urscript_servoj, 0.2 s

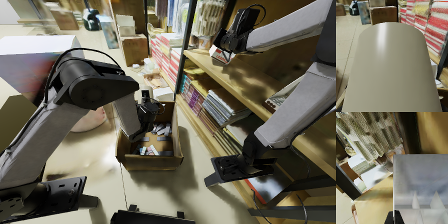R joints -5 100 67 21 8 19, 536 -381 113, 95 -22 -21, -28 -91 -31, 2. L joints -55 144 55 74 -55 -13, 381 20 -150, 99 1 -15, 1 -100 -1, 85. Camera -68 2 277, 64 -16 -75, -15 -98 8
servoj([-0.0790, 1.7388, 1.1724, 0.3656, 0.1408, 0.3380]) # right
rq_move(251) # right
servoj([-0.9513, 2.5184, 0.9562, 1.2913, -0.9570, -0.2245]) # left
rq_move(19) # left

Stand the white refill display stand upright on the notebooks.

servoj([-0.0312, 1.6990, 1.1657, 0.3446, 0.3009, 0.1430]) # right
rq_move(255) # right
rq_move(132) # left
